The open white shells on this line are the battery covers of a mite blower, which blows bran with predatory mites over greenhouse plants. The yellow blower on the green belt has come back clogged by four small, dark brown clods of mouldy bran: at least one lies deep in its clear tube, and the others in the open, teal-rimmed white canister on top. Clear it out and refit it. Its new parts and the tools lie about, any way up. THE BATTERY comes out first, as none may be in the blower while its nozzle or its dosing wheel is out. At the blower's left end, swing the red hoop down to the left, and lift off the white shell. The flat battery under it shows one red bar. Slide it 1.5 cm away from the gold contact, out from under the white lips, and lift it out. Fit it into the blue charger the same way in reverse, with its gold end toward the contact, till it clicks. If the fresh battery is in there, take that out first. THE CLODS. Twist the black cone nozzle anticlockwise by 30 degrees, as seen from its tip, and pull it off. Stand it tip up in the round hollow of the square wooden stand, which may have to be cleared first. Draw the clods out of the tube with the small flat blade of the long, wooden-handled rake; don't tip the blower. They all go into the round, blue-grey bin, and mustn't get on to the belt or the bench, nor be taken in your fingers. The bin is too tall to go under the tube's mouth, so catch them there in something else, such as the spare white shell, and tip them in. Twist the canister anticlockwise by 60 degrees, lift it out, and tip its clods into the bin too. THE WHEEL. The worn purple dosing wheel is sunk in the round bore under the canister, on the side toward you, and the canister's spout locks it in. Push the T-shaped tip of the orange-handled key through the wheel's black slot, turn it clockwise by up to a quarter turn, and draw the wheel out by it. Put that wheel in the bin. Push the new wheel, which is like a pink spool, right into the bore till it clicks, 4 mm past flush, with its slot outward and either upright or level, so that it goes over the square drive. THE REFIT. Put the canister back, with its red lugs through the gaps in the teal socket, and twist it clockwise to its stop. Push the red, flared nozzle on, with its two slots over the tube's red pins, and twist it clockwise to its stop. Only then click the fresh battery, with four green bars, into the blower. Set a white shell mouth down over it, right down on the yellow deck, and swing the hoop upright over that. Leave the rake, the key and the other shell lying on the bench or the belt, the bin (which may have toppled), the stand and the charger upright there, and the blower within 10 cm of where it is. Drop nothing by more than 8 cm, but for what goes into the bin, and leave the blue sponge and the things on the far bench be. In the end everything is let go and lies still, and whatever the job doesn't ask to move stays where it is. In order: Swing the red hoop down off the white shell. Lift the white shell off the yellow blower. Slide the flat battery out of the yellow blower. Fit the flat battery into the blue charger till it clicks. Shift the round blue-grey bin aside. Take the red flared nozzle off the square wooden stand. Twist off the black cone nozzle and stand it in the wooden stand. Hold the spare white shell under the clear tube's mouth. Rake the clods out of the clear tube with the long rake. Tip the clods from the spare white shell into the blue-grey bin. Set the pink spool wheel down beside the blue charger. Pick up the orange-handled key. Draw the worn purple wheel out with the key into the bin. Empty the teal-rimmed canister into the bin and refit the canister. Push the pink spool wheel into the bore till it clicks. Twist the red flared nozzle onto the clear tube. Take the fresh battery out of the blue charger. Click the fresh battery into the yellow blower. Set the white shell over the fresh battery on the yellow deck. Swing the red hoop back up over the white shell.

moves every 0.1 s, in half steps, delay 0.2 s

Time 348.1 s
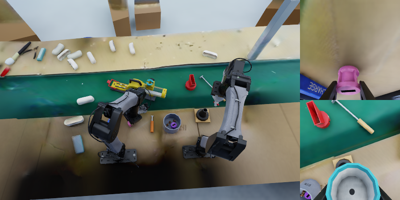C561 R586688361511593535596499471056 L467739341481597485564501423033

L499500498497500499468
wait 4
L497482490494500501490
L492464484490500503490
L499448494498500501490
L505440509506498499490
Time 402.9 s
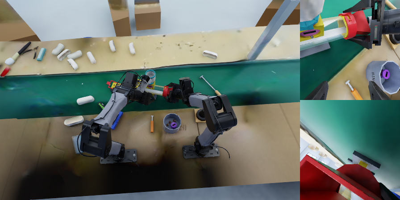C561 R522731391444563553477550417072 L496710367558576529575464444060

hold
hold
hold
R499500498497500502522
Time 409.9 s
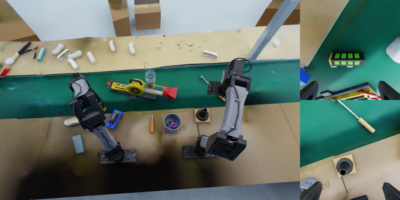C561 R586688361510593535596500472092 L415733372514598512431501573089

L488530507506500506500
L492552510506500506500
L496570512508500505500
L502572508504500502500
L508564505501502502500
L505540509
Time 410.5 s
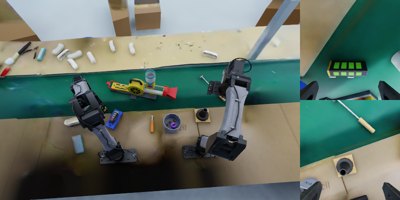C561 R586688361510593535596500472092 L415740371514598511431502572089

L503524510507502503500
L502514511507502503500
L503512510507502503500
L505510509507502503500
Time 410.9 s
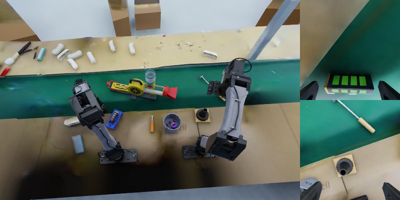C561 R586688361510593535596500472092 L415745371514598510430503572089

L505510509505502501500
L502506508
L501500509
L504500507
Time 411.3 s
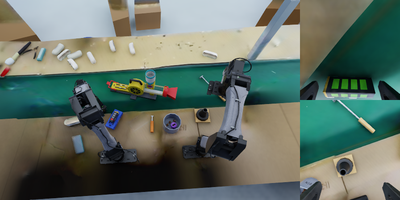C561 R586688361510593535596500472092 L415747371514598511430502572089

L505500501
L505500501
L504498500
hold
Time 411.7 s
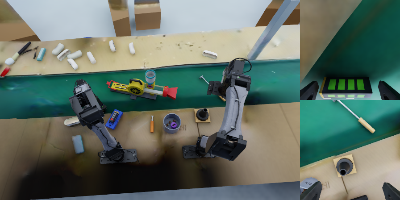C561 R586688361510593535596500472092 L415747372513598512430500572089

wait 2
L500498500500500500460
L500498500500500500460
L500498500500500500460
L500498500500500500460
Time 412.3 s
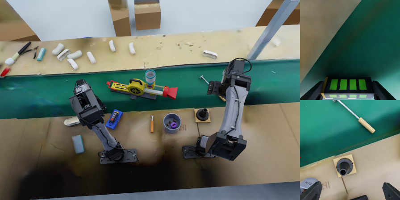C561 R586688361510593535596500472092 L415747372513598512431500572069

L500498500500500500460
L500498500500500500460
hold
hold
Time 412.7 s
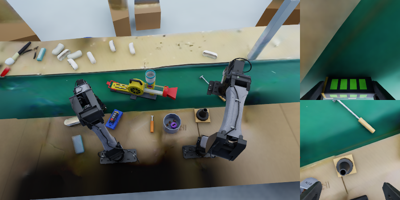C561 R586688361510593535596500472092 L415747372513598512431500572068

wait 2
L505484492497500499490
L508468486493500497490
L505454481490502499490
L500438481491502501490
L476422472489502516490
L457416456483504526490
L422408428474504542490
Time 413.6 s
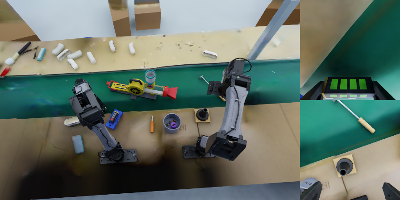C561 R586688361510593535596500472092 L416745370515598509431504572068

L396406409464504549490
L368414393459502555490
L349424385455502557490
L343440382451500558490
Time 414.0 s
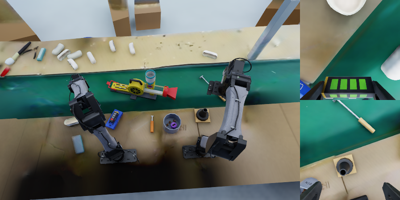C561 R586688361510593535596500472092 L406732364496600500431498572068

L341448383450500556490
L337454388447500555490
L334462390446498554490
L328468396444496555490
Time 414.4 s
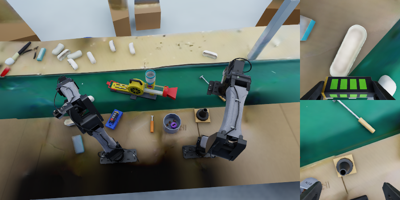C561 R586688361510593535596500472092 L384725348472594480430494571068

L322470402443494557490
L319464406442490563490
L318458407440486567490
L329468407437482566490
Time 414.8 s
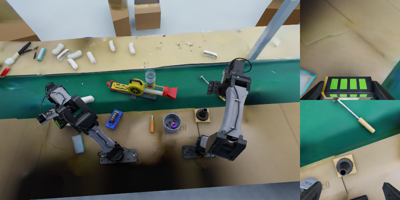C561 R586688361510593535596500472092 L363724333455578457428497569068

L341478407436476564490
L375502424443478553490
L404518441450480544490
L439526464466486530490
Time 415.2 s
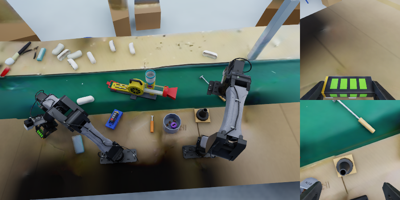C561 R586688361510593535596500472092 L341727319444552435424498565068

L459528478480490521490
L472516484487494517490
L476508484490494515490
L480506482489494513490
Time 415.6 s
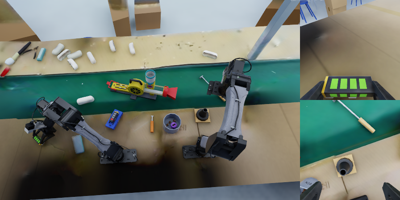C561 R586688361510593535596500472092 L334736315443538427422501562068

L487514478489492509490
L490512476487492506490
L491504477487494506490
L491502477490494506490
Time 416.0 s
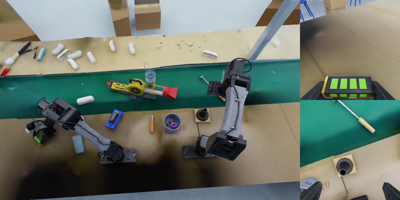C561 R586688361510593535596500472092 L333738316442537427422499562068

L491502477491494505490
L491502477491494505521
L493504476490494503521
L495502480490494503519
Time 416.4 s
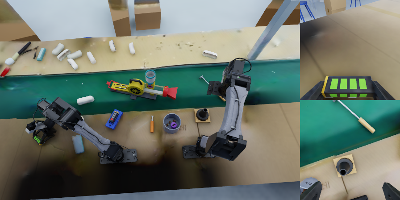C561 R586688361510593535596500472092 L333739315442536427421499562069

L497502488494496501500
hold
L497496502
L498496504
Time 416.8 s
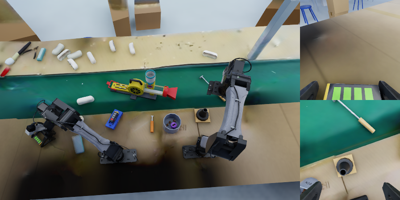C561 R586688361510593535596500472092 L332739312444532424420501560088

L496496505
L498496504
L498498504
hold
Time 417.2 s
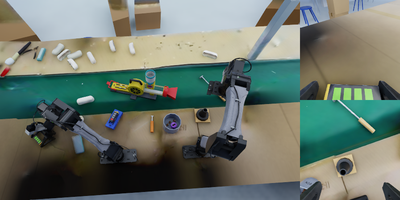C561 R586688361510593535596500472092 L332739312444532424420501560088

hold
L516494507499498498500
L532486514497498495500
L539480526498498492500
L542476535496502489500
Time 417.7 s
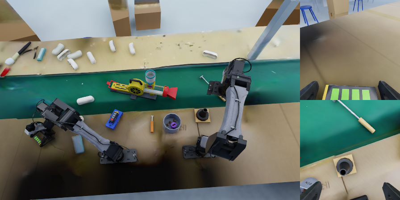C561 R586688361510593535596500472092 L332738313444532424419499559088

L536478544499512475500
L533486543500520461500
L526488536502532438500
L517480536507542423500
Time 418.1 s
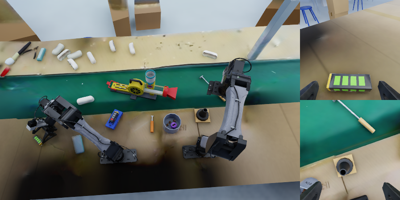C561 R586688361510593535596500472092 L334736317444533424420502560088

L509464534512550418500
L504458530515556416500
L501460518516560418500
L501468506516562418500
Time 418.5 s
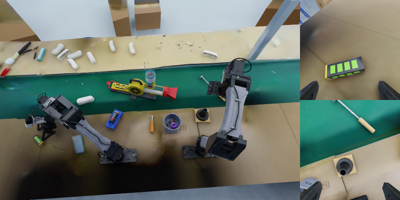C561 R586688361510593535596500472092 L336737322445550433434524572088

L505470501517564420500
L510470505519568423500
L519468505523572426491
L528472504524574427491
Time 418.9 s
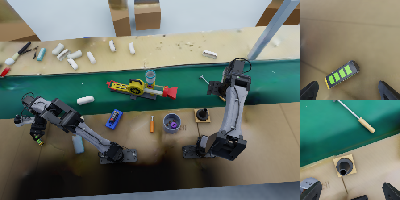C561 R586688361510593535596500472092 L332733323454575452470538588088

L539478502525576429484
L548484502528576430489
L557498501529578429484
L563510500529578429489
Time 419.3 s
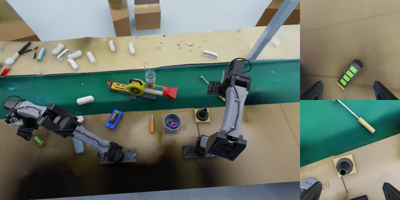C561 R586688361510593535596500472092 L330727320467590471509533594072

L563516497530574433485
L561512496531568439490
L543508498527550456491
L527504498522534470495
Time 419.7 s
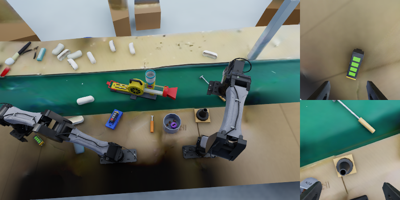C561 R586688361510593535596500472092 L332726316485598487546518587052

L527504507517520478500
L528502516516512484500
L530502519514508485500
L527502518514504485500
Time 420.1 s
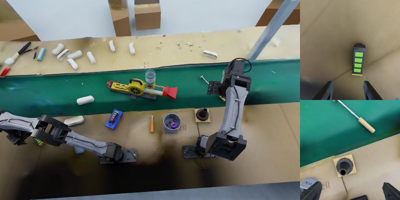C561 R586688361510593535596500472092 L332727313493600494560509579045

L527502518513504487500
L525504518513502487500
L523504514512502488500
L520504509508500490500
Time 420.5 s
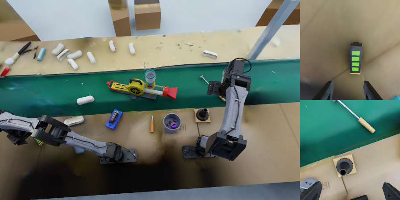C561 R586688361510593535596500472092 L333727314495600496562506578045

L513504506506500494500
L507502500
L503502498
hold
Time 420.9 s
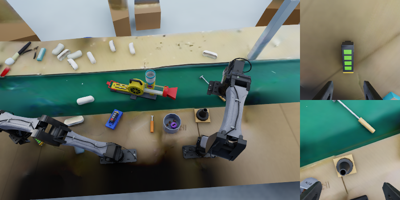C561 R586688361510593535596500472092 L335727316499600500563500578045

L499496498
L498496501
L498496501
L497494499
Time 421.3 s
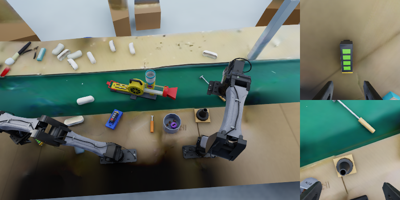C561 R586688361510593535596500472092 L336728316500600501563499578045

L497494499
L496492500
L496492500
L496492500
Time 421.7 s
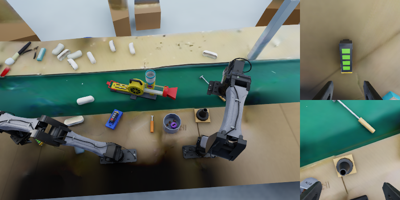C561 R586688361510593535596500472092 L336728315501600500563499578045

L496492500
L496492500
L496492500
L496492500
L496492500
L477506504499500510500
L460520510500498516500
L458542511500498516500
L463560513500498512500
L483564506499498505500
L495558503498498501500
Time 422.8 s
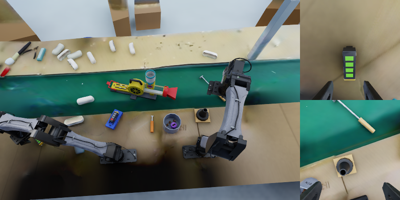C561 R586688361510593535596500472092 L334730316498600501563501578045

L497542502
L490518503
L484506505499498505500
L489506504
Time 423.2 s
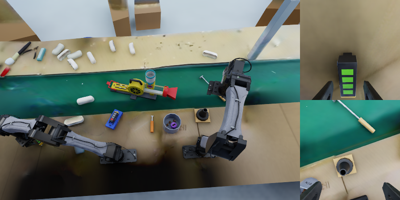C561 R586688361510593535596500472092 L334739316500600501563500578045

L491506505
L492506502
L492506502
L493506504
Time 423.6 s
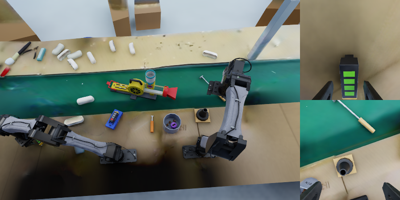C561 R586688361510593535596500472092 L334739316499600501563500578045

L496506505
L498506504
L498506504
L498506504
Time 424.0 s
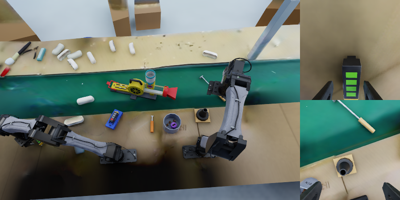C561 R586688361510593535596500472092 L333739316497600500562502579045

L499506503
L501508502
L504512500
L504512500
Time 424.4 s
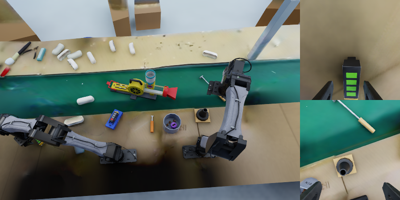C561 R586688361510593535596500472092 L332739316496600500562502579045

L504510500
L504510500
L504508500
L503504501
L503502501
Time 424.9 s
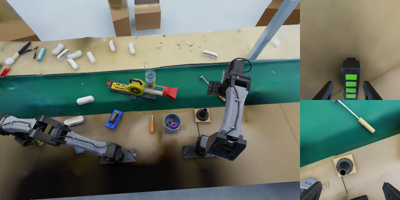C561 R586688361510593535596500472092 L332739316497600500562502579045

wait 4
L506506499
L508510498
L508510498
hold
L496490500
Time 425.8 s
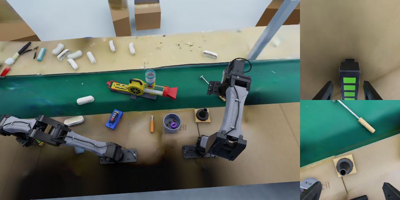C561 R586688361510593535596500472092 L333741316498600500562501578045

L497488499
L498488501
L500490500
L500488500
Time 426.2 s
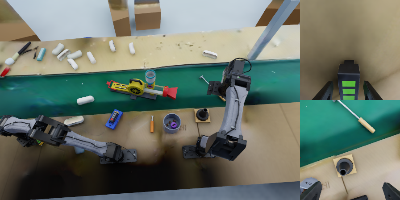C561 R586688361510593535596500472092 L334743316499600500562501578045

L500488500
L496484500
L496484500
L496484500
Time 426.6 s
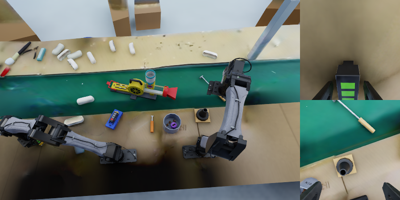C561 R586688361510593535596500472092 L334743316499600500562501578045

L496484500
L496486500
L497490499
L498496501
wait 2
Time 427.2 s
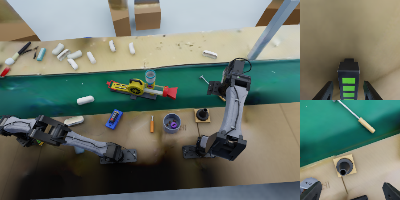C561 R586688361510593535596500472092 L334742316498600500562501578045

hold
L500498500500500500460
L500498500500500500460
L500498500500500500478
L500498500500500500479
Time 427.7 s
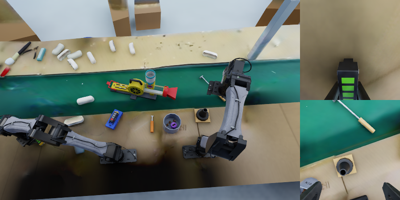C561 R586688361510593535596500472092 L334742316498600500562501578023

L500498500500500500479
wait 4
R484502516507484500500
R468506533513466502500
R444516550518444503500
R422518561523426507500
R408524565526416508500
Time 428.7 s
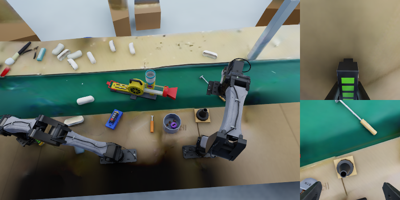C561 R585690363508593537597501478092 L334741316497600500562502578023

R402524566528412509500
R398530566528410509500
R396532567528408509500
R394534564530408510500
